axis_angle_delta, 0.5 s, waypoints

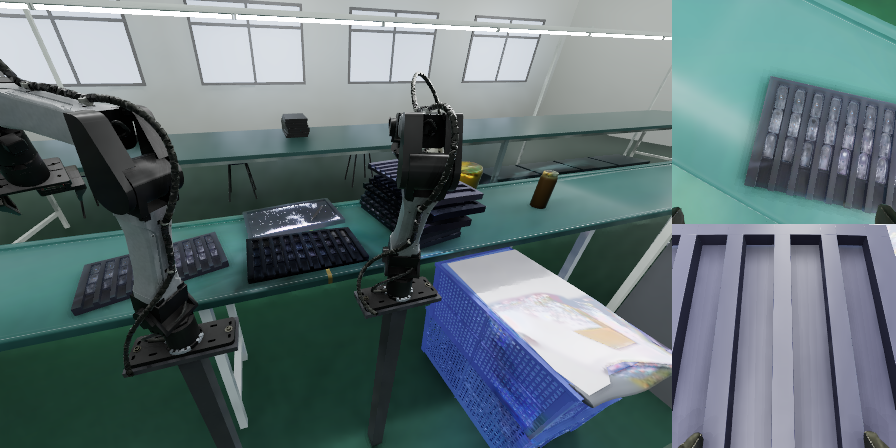R 209 -442 207, 12 -67 -73, -99 -14 -4, 78. L 210 480 271, 50 26 -83, 48 -88 1, 93. Camera -446 49 509, 83 -25 -50, -28 -96 0

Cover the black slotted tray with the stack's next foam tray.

right position: -0.2 -0.5 1.4; rotation: -0.87 -0.07 -0.50 2.2; gripper: 7.3
left position: 0.0 0.0 0.0; gripper: 9.3
